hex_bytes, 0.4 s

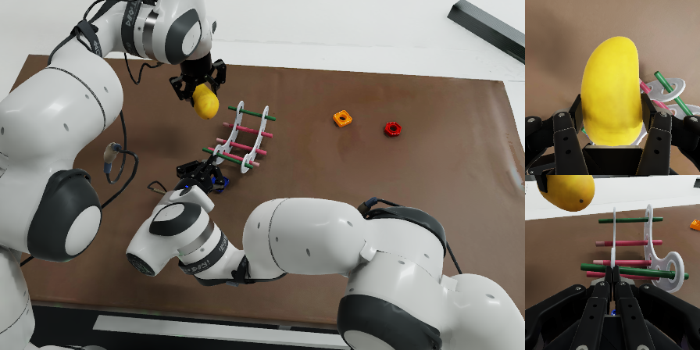R -121 835 506, 31 31 90, 95 -1 -33, 4. L -147 768 655, 2 100 -1, 88 -1 48, 61. Camera 929, 1 87 48, 100 -1 0

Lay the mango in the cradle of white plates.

800800800800800800FFF66F97084D802801B94C3D
